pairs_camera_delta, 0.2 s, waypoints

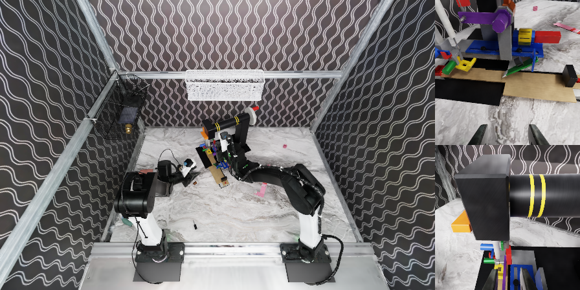R 7 -5 925, -45 -52 73, 89 -35 30, 21. L -113 136 952, 75 -21 63, 57 68 -45, 38. Camera 900, 0 -63 -78

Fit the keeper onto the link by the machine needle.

R: position x=-7 y=+4 z=+21 rotation rx=-1.1 ry=+1.9 rz=-0.9 grip=-1 | L: position x=-26 y=+26 z=-11 rotation rx=+1.8 ry=-3.0 rz=-5.2 grip=-1
